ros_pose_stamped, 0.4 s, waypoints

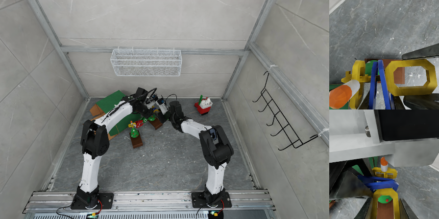R 471 -19 152, 63 66 -41, 72 -69 -1, 35. L 473 25 133, 37 -40 -84, -73 -68 0, 25. Camera -124 -42 876, 65 -2 -76, -1 -100 2
right_pose: {position: {x: 0.4711, y: -0.0186, z: 0.1522}, orientation: {x: -0.773, y: -0.328, z: -0.498, w: 0.219}}
right_gripper: {position: 0.0353}
left_pose: {position: {x: 0.4734, y: 0.0252, z: 0.1333}, orientation: {x: 0.879, y: -0.384, z: 0.260, w: 0.114}}
left_gripper: {position: 0.0249}

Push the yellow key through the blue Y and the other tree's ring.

right_pose: {position: {x: 0.4718, y: -0.0164, z: 0.1542}, orientation: {x: -0.767, y: -0.333, z: -0.503, w: 0.218}}
right_gripper: {position: 0.0000}
left_pose: {position: {x: 0.4730, y: 0.0310, z: 0.1376}, orientation: {x: 0.880, y: -0.386, z: 0.258, w: 0.102}}
left_gripper: {position: 0.0120}
